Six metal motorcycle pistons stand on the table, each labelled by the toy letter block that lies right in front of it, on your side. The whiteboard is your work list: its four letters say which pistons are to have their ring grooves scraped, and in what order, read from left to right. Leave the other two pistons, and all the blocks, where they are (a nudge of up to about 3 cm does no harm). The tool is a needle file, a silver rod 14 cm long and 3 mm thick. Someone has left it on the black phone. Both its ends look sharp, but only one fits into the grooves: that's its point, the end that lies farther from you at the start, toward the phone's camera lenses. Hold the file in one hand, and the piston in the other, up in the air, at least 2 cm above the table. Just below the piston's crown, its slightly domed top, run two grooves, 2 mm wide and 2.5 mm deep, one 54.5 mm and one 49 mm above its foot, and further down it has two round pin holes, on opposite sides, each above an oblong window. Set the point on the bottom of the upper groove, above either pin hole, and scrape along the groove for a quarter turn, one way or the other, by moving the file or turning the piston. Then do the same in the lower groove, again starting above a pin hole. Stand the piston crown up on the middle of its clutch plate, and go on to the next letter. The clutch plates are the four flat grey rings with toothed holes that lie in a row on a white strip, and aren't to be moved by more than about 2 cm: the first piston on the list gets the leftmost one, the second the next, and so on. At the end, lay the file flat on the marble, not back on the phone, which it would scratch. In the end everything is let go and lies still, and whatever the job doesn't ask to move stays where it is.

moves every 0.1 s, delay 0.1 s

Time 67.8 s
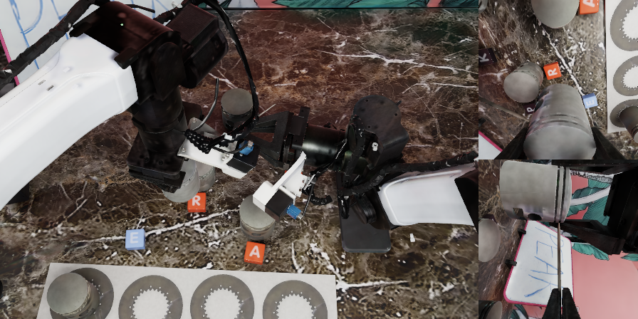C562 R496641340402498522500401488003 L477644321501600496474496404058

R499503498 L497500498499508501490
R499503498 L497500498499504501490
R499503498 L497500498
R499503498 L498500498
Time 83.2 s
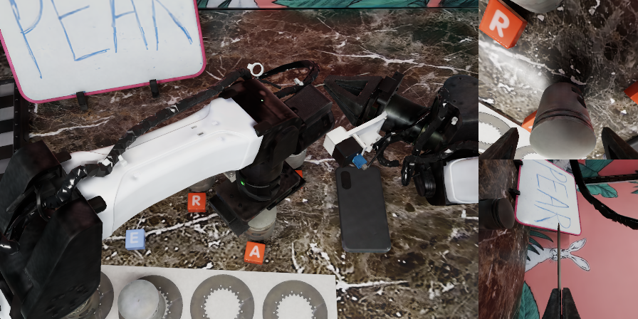C562 R532642361416498554504400501002 L507668316501600502574498568080

L502507498
L501506498
L500506497
L500506497
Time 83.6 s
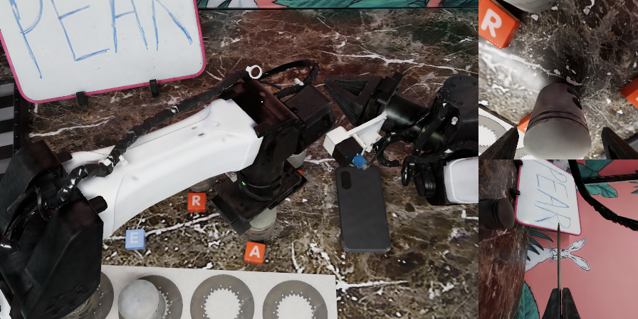C562 R532642361416498554504400501002 L507668317502600502574497568080

L499505497
L500503499
hold
hold
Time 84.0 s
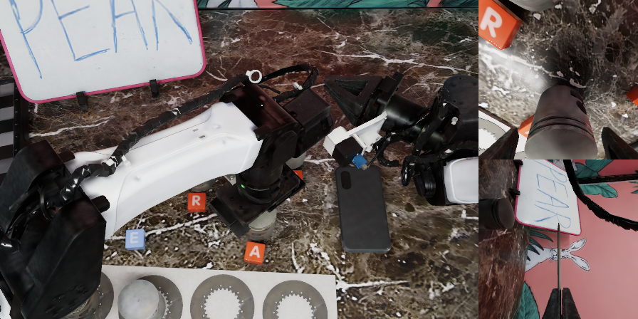C562 R532642361416498554504400501002 L507670316502600502573498568080

hold
hold
L500500500501501500460
L500500500501501500460
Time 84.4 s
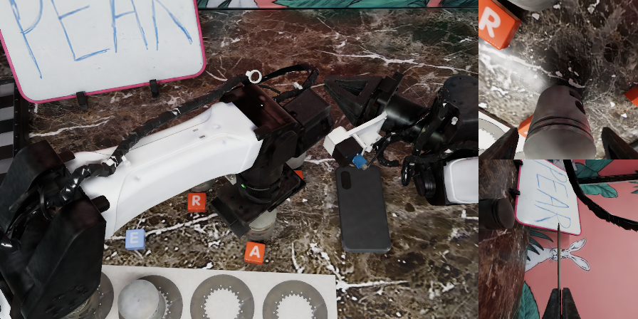C562 R532642361416498554504400501002 L507670317502600502573497568061

L499500500500501501460
L499500500500501501460
L500500499500501501460
L499500499500501501460
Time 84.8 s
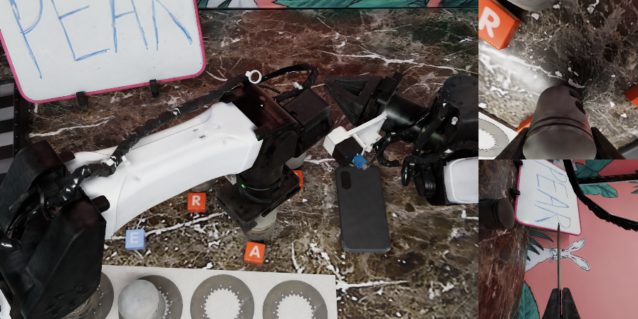C562 R532642361416498554504400501002 L507670317502600502573497568057

L499499500
hold
L499492500
L499484500501500500490
R493500497500498500498 L499461500501501499490
R486500493500496500498 L499439501502501497490
R467500484500491500498 L488427504503508496490
